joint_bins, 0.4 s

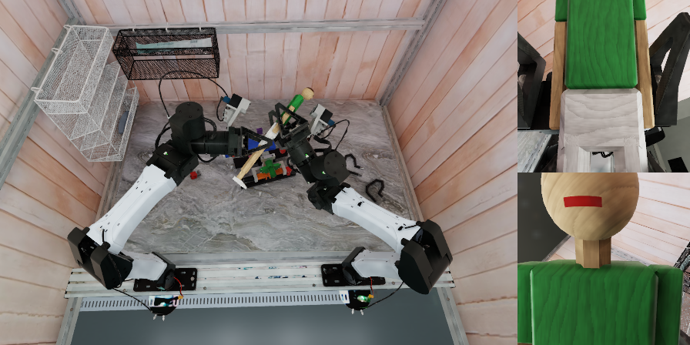R joints 40 72 50 52 3 74, 311 -53 448, 70 52 50, 52 11 -85, 90. L joints -34 79 81 -9 56 -53, 239 -26 416, -1 -100 -7, -51 -6 86, 54. Camera -148 -5 966, 49 0 -87, -2 -100 -1

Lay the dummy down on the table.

129 128 128 128 129 127 250 129 128 128 129 130 128 34
